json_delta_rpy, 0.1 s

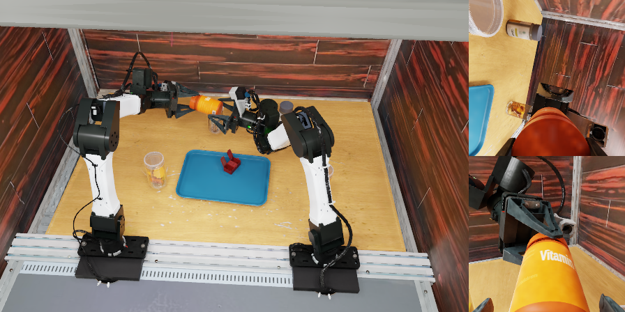R 415 33 217, 30 95 11, 95 -30 -1, 82. L 441 110 227, 29 -93 -23, 21 -18 96, 53. Camera -606 -72 1093, 68 3 -73, 5 -100 1

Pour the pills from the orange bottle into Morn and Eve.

{"right": {"position": {"x": 1.0, "y": 2.3, "z": 0.5}, "grip": 0.88}, "left": {"grip": 0.46}}
